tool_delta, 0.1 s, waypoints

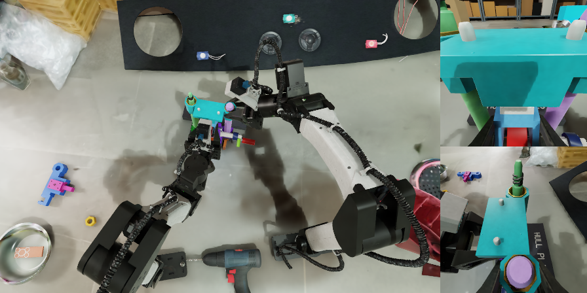R 27 617 306, -85 50 16, 19 0 98, 35. L -34 687 286, 18 16 97, 98 1 -18, 44. Camera 829, 0 95 31, 100 0 0

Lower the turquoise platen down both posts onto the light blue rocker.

R489504507501501499465 L500500500500500501456
